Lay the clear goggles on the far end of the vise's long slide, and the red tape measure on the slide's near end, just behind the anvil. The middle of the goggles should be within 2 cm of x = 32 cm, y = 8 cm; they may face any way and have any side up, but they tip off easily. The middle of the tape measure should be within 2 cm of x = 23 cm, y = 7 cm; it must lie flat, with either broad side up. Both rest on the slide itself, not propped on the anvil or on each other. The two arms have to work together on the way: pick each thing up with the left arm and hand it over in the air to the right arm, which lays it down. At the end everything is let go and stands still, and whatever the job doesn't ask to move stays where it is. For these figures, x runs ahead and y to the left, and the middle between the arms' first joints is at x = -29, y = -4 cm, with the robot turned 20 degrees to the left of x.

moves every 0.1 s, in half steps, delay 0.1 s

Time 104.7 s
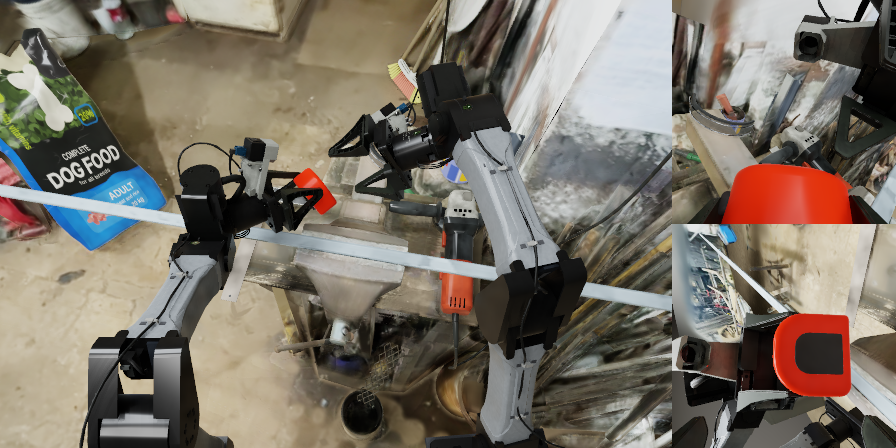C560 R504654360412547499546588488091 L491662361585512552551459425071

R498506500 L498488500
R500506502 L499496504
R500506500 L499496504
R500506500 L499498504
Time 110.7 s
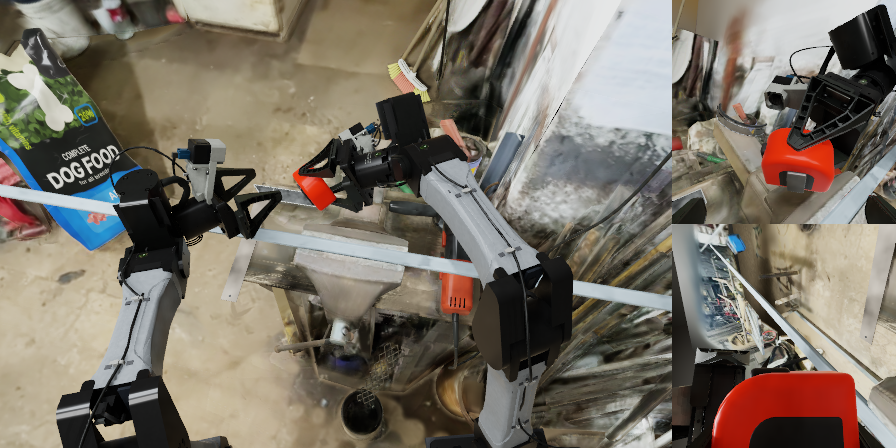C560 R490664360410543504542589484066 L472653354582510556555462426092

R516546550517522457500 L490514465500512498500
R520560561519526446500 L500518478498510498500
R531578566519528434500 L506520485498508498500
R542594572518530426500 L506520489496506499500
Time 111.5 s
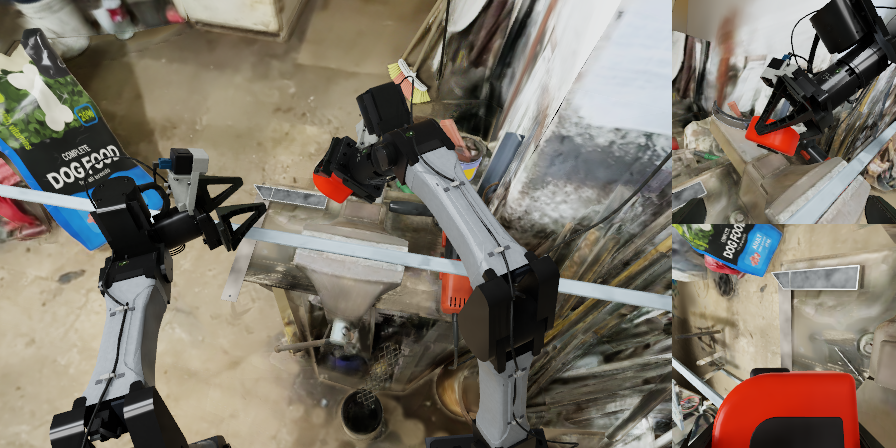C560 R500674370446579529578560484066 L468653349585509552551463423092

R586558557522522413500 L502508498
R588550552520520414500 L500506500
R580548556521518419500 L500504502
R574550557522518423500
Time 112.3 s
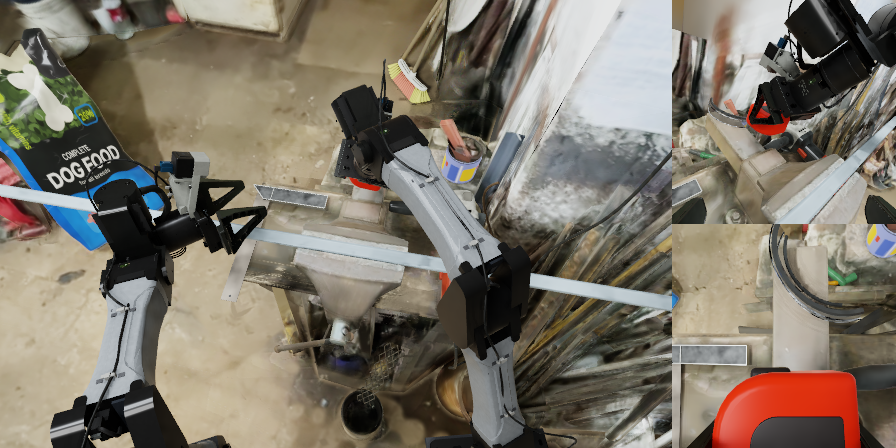C560 R516681382500586550597511481066 L469653348585509551550462422092

R520550523504508473500
R520556511496508474500
R517554507494506477500
R515554508494506479500
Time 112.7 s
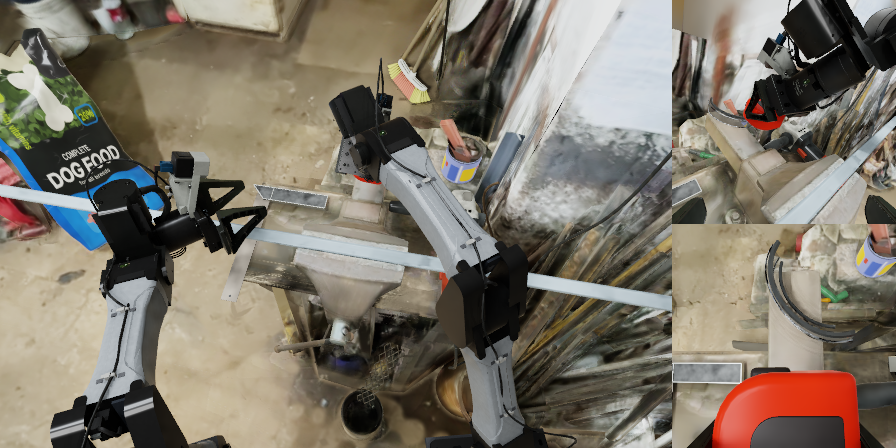C560 R517680385504584555598509480066 L469653348585509551550462422092

R513554508494506479500
R513554506495506481500
R513548506495506483500
R513528504498504486500
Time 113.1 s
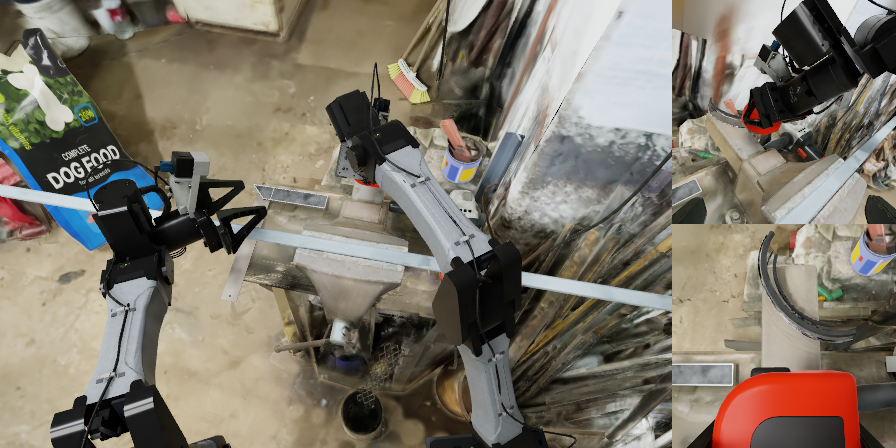C560 R518686385509585552598503479066 L469654348585509551550462422092

R509506505501504492500
R507496503
R502494502
R500494500
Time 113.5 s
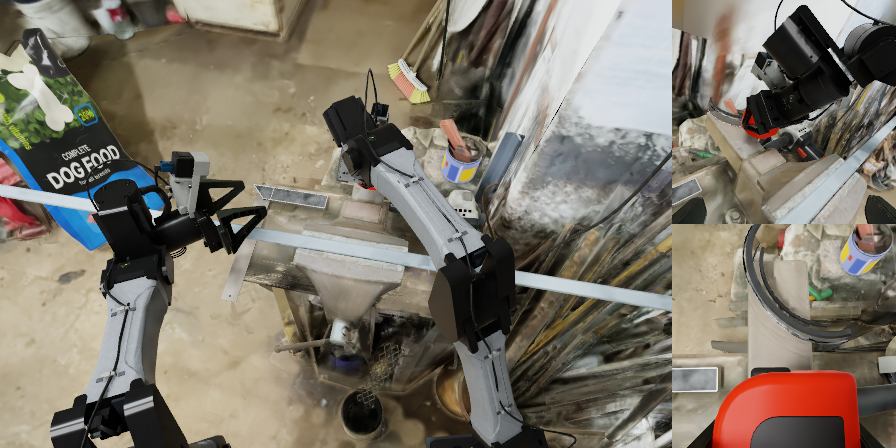C560 R519688385513584552597499478066 L469654348585509551550462423092

R498496500
R498496500
R496494503
R496494503
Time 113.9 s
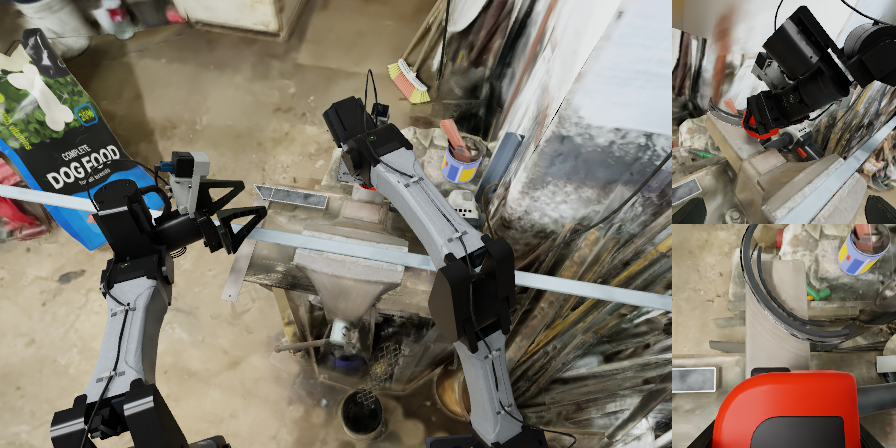C560 R520688385514584552597498478066 L469654348585509551550462423092

R496494503
R498496500
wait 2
R496510501502500502500
R494520503505500503500
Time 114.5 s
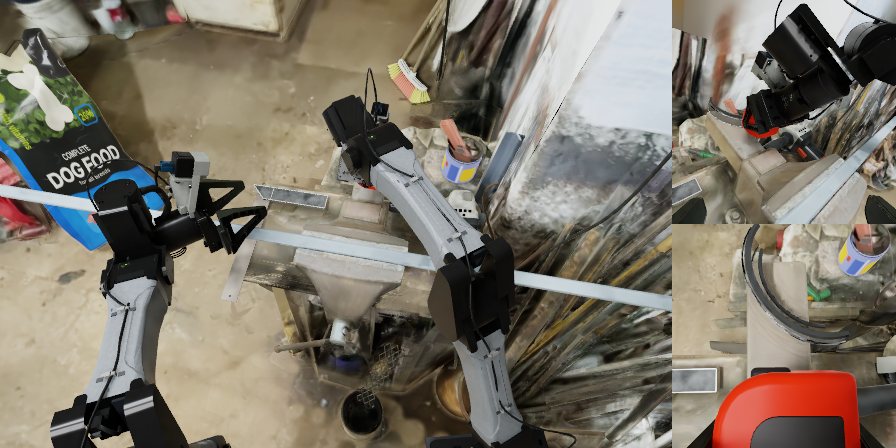C560 R519687386513584553597499478066 L469654348585509551550462423092

R496544503
R503560493498500500500
R505552495
R508542497
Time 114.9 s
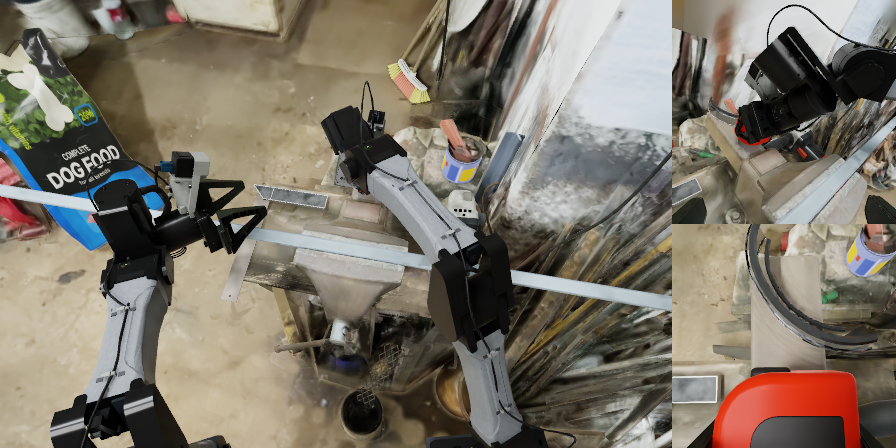C560 R518695388512583554597500478066 L469654349585509551550462423092

R508530501
R510530500
R512528498
R514528498
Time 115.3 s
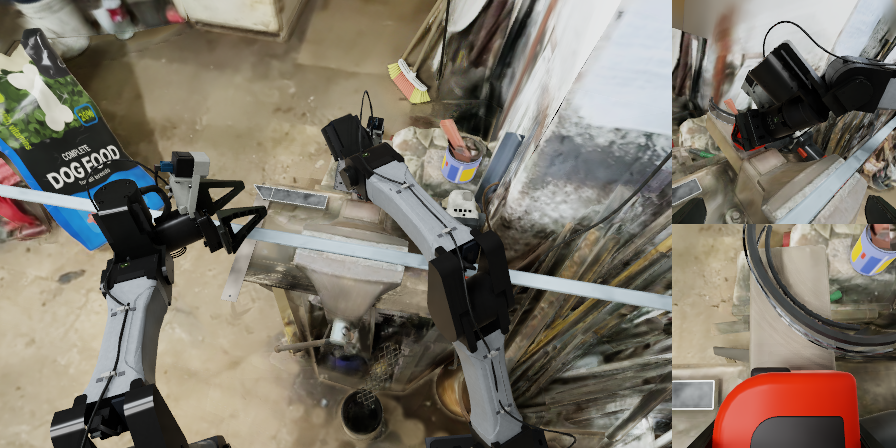C560 R517699389512582556597501478066 L469654349585509551550462423092

R513524496
R512520496
R511520494
R511520494
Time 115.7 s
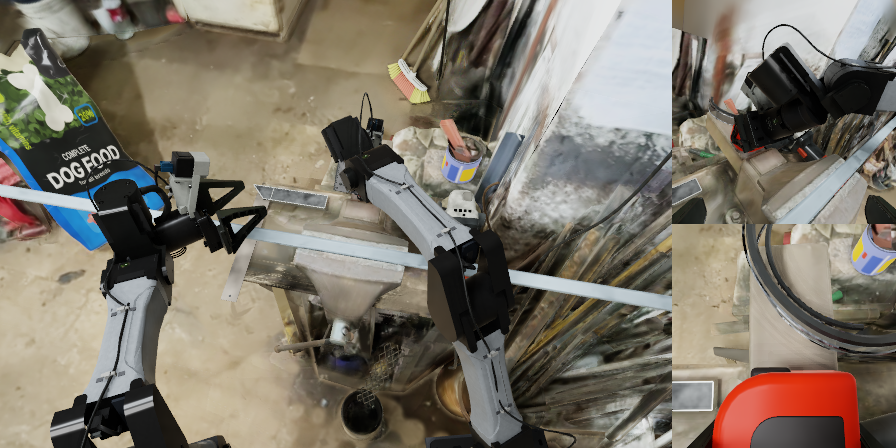C560 R518700388512582555598501478066 L469654349585509551550462423092

R509514494
R506506499
R506504497
R506504497
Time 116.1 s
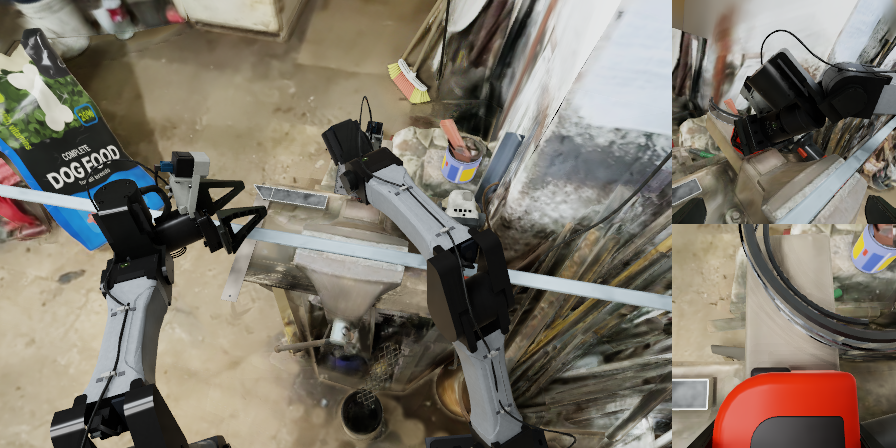C560 R518701388512583555598500479066 L469654349585509551550462423092

R506504497
R506504497
R506504497
R506504497
R506504497
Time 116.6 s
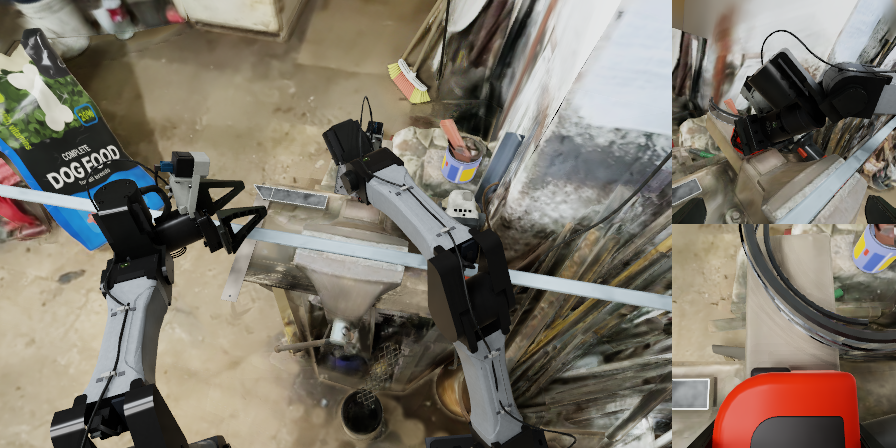C560 R518701388511583555598501479066 L469654349585509551550462423092

R504504497
R504504497
R504504497
R504504497
R502504498
R502504500
hold
R502504500
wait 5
R500502500500500500514
R500502500500500500512
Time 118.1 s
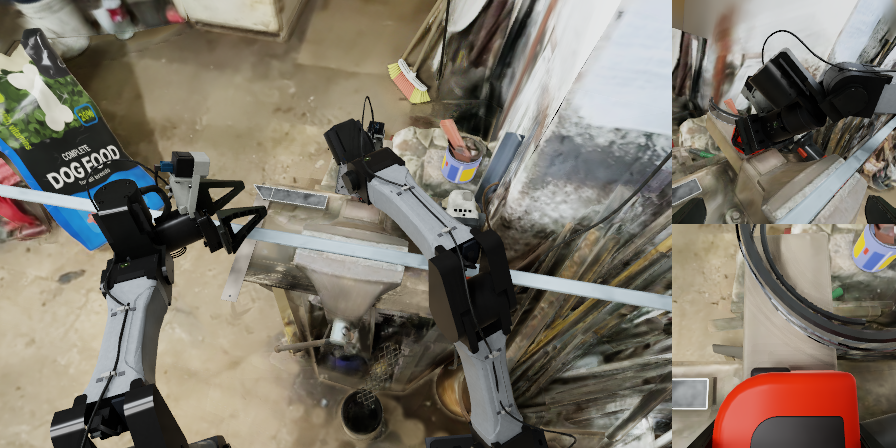C560 R518701388511583554598501479069 L469654349585509551550462423092

R498496500502500500517
R488486504504498501510
R486470498504498501509
R485452492
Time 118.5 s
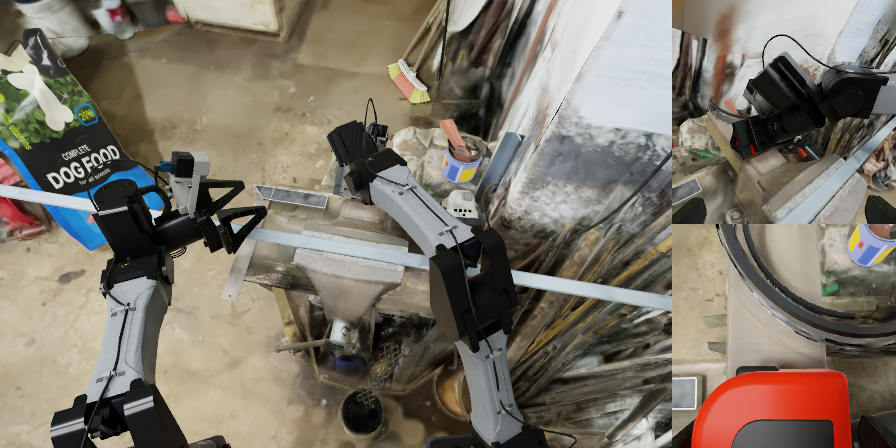C560 R520703387513584552597499477088 L469654349585509551550462423092

R480418489509496503500
R474384490513496506500
R471348487517498507500
R465320486522496509500
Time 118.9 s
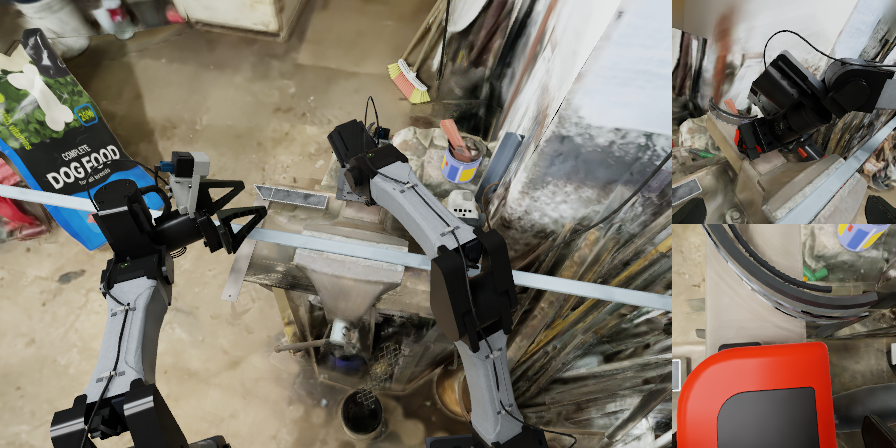C560 R522700382517588544597493477091 L469654349585509551550462423092

R462326490526496512500
R466348493528496512500
R475390496524498508500
R478420500519498507500
